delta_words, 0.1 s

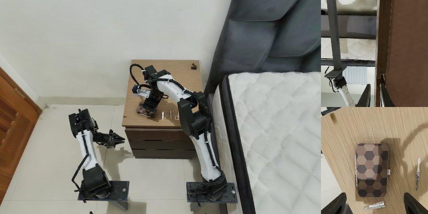R -54 830 564, -24 97 8, 35 1 94, 84. L -236 1090 481, 97 25 -3, 2 3 100, 14. Camera 1374, 0 83 56, 100 0 0

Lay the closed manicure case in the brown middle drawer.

R down 19 near 4 tipaway 0 open 1 L right 7 down 1 away 4 tipaway 1 close 1
